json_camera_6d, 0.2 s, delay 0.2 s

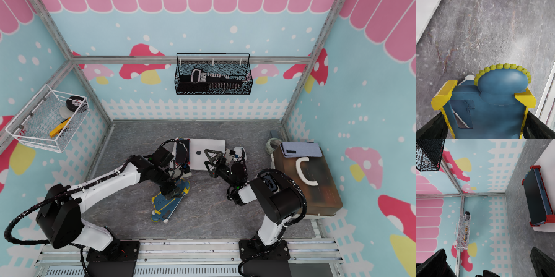R -7 88 857, -72 -54 43, -1 63 78, 99. L -137 220 815, 44 54 72, 40 60 -70, 80. Camera 896, 1 -63 -78
{"right": {"position": [-0.007, 0.088, 0.857], "rotation": [0.691, -0.559, 0.458, -0.010, 0.626, 0.780], "gripper": 0.099}, "left": {"position": [-0.137, 0.220, 0.815], "rotation": [0.808, -0.588, -0.046, 0.396, 0.599, -0.696], "gripper": 0.080}}

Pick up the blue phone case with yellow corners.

{"right": {"position": [-0.007, 0.088, 0.857], "rotation": [0.691, -0.559, 0.458, -0.011, 0.626, 0.780], "gripper": 0.100}, "left": {"position": [-0.108, 0.156, 0.822], "rotation": [0.290, -0.955, 0.061, 0.594, 0.130, -0.794], "gripper": 0.073}}
